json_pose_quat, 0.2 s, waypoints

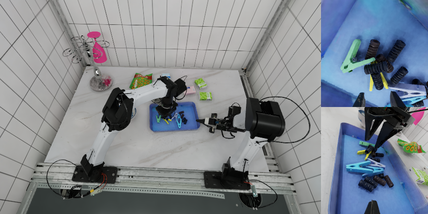R 285 -193 52, 26 95 -18, 88 -15 46, 0. L 311 -21 53, 1 -1 -100, 70 -71 1, 31. Camera -176 -15 833, 57 3 -82, 5 -100 -1
{"right": {"position": [0.285, -0.193, 0.052], "rotation": [0.254, -0.483, -0.598, -0.587], "gripper": 0.000}, "left": {"position": [0.311, -0.021, 0.053], "rotation": [0.004, 0.925, 0.379, 0.003], "gripper": 0.031}}

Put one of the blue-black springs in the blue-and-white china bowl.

{"right": {"position": [0.284, -0.194, 0.040], "rotation": [0.247, -0.500, -0.606, -0.568]}, "left": {"position": [0.313, -0.020, 0.033], "rotation": [0.002, 0.924, 0.384, 0.003], "gripper": 0.030}}
